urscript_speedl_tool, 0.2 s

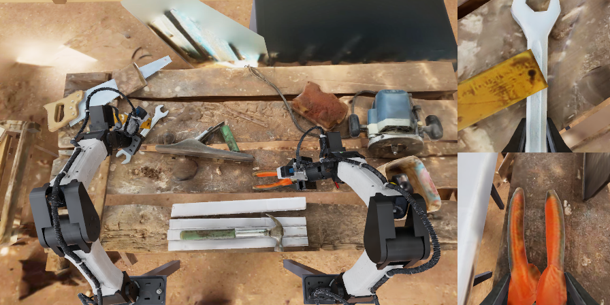R 189 906 178, -68 73 -3, -8 -4 100, 53. L -309 909 321, 25 89 38, 82 1 -57, 21. Camera 924, 0 96 28, 100 0 0

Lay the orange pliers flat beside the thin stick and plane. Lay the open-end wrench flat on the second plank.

speedl(in_tool([0.068, 0.007, -0.060, 0.06, 0.02, 0.06]), a=5) # right
rq_move(222) # right
speedl(in_tool([0.002, 0.026, -0.055, 0.02, -0.15, 0.01]), a=5) # left
rq_move(255) # left
